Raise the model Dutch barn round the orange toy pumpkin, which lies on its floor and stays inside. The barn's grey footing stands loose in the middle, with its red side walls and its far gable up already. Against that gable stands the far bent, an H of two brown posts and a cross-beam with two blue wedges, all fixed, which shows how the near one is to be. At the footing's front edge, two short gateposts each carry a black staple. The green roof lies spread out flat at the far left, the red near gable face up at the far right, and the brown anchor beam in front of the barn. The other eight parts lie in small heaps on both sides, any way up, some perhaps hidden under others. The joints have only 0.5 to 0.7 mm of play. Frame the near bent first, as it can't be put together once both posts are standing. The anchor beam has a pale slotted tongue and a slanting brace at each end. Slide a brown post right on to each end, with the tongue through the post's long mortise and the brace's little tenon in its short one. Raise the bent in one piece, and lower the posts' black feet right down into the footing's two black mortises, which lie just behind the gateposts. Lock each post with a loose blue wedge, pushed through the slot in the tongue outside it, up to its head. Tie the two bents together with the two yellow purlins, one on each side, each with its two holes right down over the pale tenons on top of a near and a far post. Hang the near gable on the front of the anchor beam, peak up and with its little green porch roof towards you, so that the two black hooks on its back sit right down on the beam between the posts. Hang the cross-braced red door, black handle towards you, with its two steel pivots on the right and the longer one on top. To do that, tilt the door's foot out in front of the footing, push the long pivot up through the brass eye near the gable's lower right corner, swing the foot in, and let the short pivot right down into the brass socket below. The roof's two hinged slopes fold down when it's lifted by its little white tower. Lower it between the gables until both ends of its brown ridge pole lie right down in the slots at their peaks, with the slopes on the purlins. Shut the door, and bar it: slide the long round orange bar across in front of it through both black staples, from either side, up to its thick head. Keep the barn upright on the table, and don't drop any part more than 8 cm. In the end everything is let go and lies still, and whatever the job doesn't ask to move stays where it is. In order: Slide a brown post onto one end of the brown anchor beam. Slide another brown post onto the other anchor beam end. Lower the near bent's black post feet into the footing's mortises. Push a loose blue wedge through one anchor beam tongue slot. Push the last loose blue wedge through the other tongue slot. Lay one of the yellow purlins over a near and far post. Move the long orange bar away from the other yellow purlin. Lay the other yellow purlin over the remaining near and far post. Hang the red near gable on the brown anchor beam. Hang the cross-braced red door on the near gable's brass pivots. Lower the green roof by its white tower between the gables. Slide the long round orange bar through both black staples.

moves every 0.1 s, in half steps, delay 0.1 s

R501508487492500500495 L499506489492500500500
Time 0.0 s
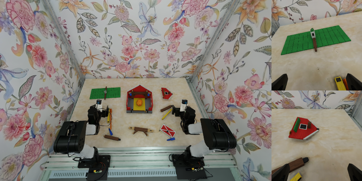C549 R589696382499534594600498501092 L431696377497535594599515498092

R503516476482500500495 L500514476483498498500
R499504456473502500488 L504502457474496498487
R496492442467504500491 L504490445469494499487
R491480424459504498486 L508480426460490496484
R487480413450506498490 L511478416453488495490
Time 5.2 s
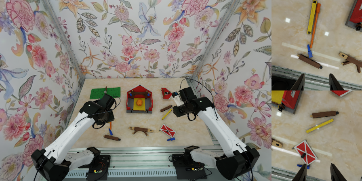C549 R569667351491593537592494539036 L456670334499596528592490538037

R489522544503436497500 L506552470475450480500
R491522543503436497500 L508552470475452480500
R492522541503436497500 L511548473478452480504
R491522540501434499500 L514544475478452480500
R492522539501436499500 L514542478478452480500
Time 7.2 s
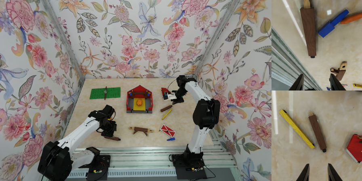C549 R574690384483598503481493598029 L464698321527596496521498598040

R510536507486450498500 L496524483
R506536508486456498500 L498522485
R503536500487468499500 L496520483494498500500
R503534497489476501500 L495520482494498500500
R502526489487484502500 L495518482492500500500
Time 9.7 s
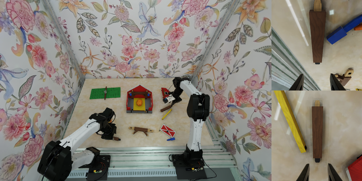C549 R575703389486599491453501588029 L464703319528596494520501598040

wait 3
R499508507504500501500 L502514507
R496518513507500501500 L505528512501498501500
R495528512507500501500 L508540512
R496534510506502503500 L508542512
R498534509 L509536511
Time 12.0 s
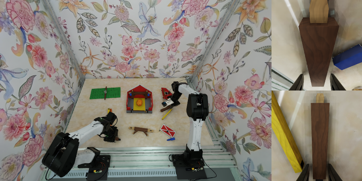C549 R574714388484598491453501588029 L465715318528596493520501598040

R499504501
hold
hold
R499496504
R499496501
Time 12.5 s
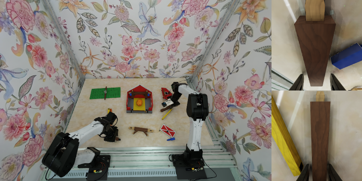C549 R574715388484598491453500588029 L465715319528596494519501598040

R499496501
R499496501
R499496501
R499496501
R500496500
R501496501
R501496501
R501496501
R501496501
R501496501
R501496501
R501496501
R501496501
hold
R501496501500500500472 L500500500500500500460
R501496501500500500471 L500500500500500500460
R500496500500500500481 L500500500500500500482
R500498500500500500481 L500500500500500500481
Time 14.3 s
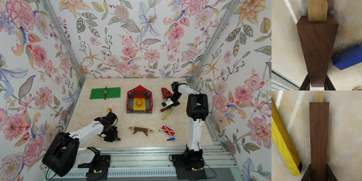C549 R574715389484598492453500588020 L465715319528596493519501598019

R501500499497500500481 L500500500500500500481
R500498497 L499500499
R500482503503500500490 L503488506504500498490
R500466508506500500490 L506478514508500497490
R500458506 L505472510506500497490
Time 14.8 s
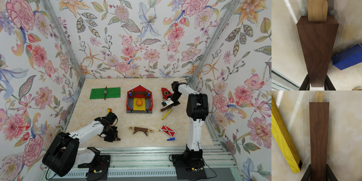C549 R574714389484598492453500588020 L465715319528596494519501598019

R502452504 L503468508
R500452500504502501490 L503462508
R500452500503504500490 L503458508
R497464494501514501490 L503456508
R494472486500522500490 L503458508504502498490
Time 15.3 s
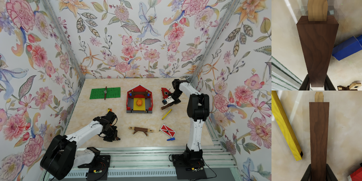C549 R574707390484599494454498589020 L465712318528596494519500598019

R486476474500534503490 L505464507503506500490
R480478463500542503490 L505472507500512500490
R471482458502550504490 L507474507501520499490
R465480461503554506490 L509478508504526498490
R464488462503556506490 L512478511504534498490
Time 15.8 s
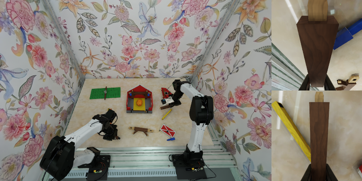C549 R572703382484599495474500597020 L465708319527596492524501597020

R464496462503558506490 L515478511504540498490
R465500461503558506490 L516478512504542498490
R465500461503558506490 L515480511506544497490
R467496465504558504490 L513480509506544497490
R467492465506560505490 L515482511504544498490
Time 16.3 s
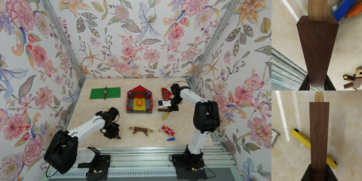C549 R567701371484599499507502600020 L467706320524596487544501590020

R468494463504560504490 L515484511504544498490
R471496463506560503490 L515484513504544498490
R473500465506560503490 L513486512504544498490
R476502464506560503490 L513486512503544497490
R476504464506562503490 L513488512503544497490
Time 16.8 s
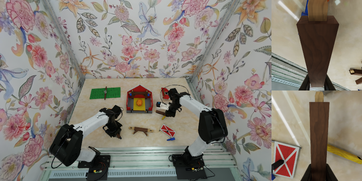C549 R561700360484599503539503592020 L470705321521596481565501576020

R474504466507562501490 L513490512504544498490
R474506466507562501490 L513490512504544498490
R474508469507562501490 L513492512504544498490
R477510469507564501490 L512494514504542498490
R477512469507564501490 L511496515506544500490
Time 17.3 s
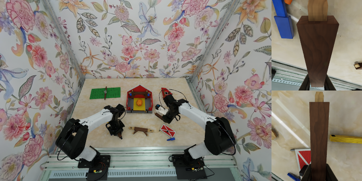C549 R555700349487599508567503574020 L472705322516596476582500558020

R477514469509564502490 L509496514506544500490
R476516470509564502490 L509498514504544501490
R476518470510564504490 L508500512503544500490
R474518472510566504490 L509502511503544500490
R474520469510566504490 L509504511503544500490
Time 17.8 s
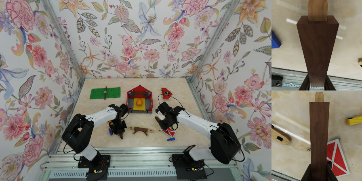C549 R550703338492599511588502548020 L474707323510596473593500536020

R473520470512566505490 L509504511503544500490
R473522470512564505490 L509506514503542500490
R473524470510564507490 L509506514503542500490
R472524472510558507490 L508508512503542500490
R473526473509554505490 L509508514503540500490
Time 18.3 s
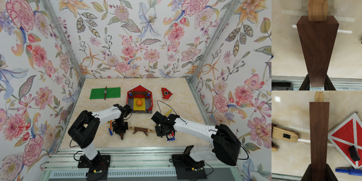C549 R545707327497599513598501517020 L476710323503596471599501512020

R476528479509546502490 L509506514503536500490
R482530484507540501490 L511506515503532500490
R487530488508532500490 L511504515504528498490
R490526491508526500490 L511502515504522498490
R490524496508520500490 L511500515504516498490
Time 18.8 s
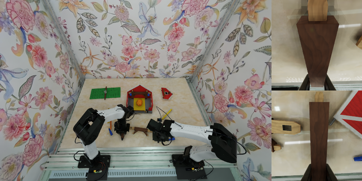C549 R541710319499599513600502496020 L477713324497595470600501494020

R493522499508518500490 L513500515504512498490
R494522503508514500490 L515500513504508498490
R493520505508510497490 L516500512504504498490
R492520509508506497490 L518500513
R491520510508502497490 L516500515
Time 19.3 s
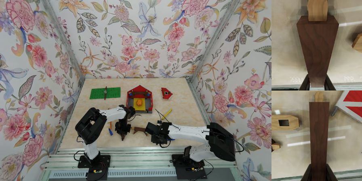C549 R539712317500599513599501488020 L478714323495595469599502489020

R488516516510500501490 L516498515
R485514516510500501490 L515498513
R488512516510500501490 L515496513
R492512515510500498490 L513498512
R492508515508500500490 L512496514
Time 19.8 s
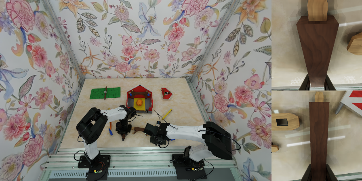C549 R538714316501599513599501487020 L479715323495595470599501488020

R494508516508500500490 L511496512
R494506516508500500490 L511496512
R492506515510500501490 L511496512
R494506513508500500490 L509496511
R496504510507500501490 L505498507
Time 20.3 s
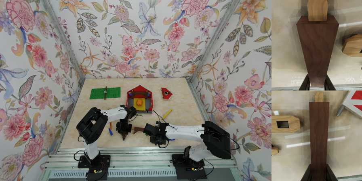C549 R538714317501599514599500487020 L480714324496596471599501488020

R500502506
hold
R504502498
R506502497
R506502497
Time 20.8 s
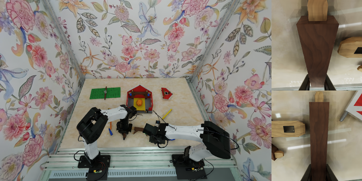C549 R537714319501598517599501487020 L481714325496596471599501488020

R504502496
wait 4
R497500500 L503500500
R496500502 L504502501
R493500502 L507502501
R490500502 L510502501501498499490
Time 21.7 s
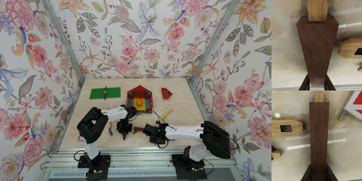C549 R537715318501599517599501487020 L481715325496596471599501488020

R485502502 L513502501
R482502502501498501490 L514502499
R478500504 L517502499
R475500504 L517500499
R473498506 L515500498
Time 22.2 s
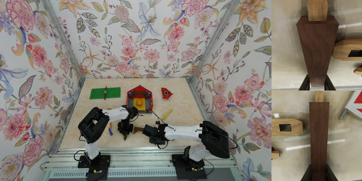C549 R537715318503598518599500488020 L483715325495596472599501488020

R473498506 L513500498
R476498505499500504505 L510500498499500499505
R480500504 L507500498
R483498504499500504514 L506498500500500497514
R483498504497500503510 L504498498500500497510
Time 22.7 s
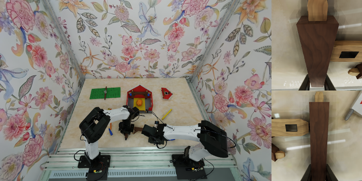C549 R536715319502598518599500488022 L484715325495596472599502488022

R485494505499502504513 L503492503501500499513
R489488506500502506507 L499486504503498497506
R500484503499502501507 L496480502501498499507
R506482500 L491476498
R511468499497500500500 L489462498500502500500
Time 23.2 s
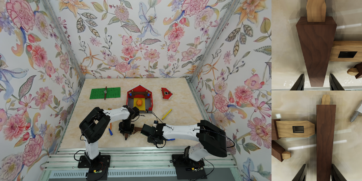C549 R534715319501598519599501488038 L484715325495596472599502488038

R518458498497498497500 L484448499
R517446502500488500500 L485442508507512493500
R519444503500480500500 L481442512511520488500
R524458503501468501500 L477460514513532485500
R527472500500458500500 L475478513515540484500
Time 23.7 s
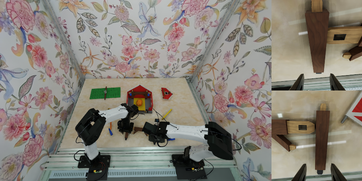C549 R535708320499598520600503492039 L483708326497597475599499484039

R521482503503450503500 L479492511515546484500
R519492503504446501500 L482502514516548482500
R513496504506444503505 L490502518519550479505
R505494507507442504505 L494500519521550476505
R500494508509442505500 L495498520523550475500
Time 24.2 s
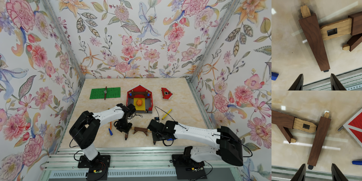C549 R538704321491597522598505519042 L481707327502598482591491459042

R499494510509442508500 L500498521523550475500
R499496510510442509500 L500500524523550475500
R498496509510440509500 L501500523523550475500
R495496509510440509505 L501498523521552473505
R493496507510440509505 L505496521521552473505
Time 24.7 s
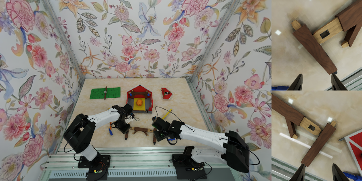C549 R540703324481596522588506548044 L479709330509599490575487435044

R493498507512440511500 L508496521521552471500
R493500507511438512500 L508496518521554471500
R493500507511438512500 L508496518521554471500
R490500508512438514500 L508494518523554472500
R490502505515438513500 L509494517523554472500
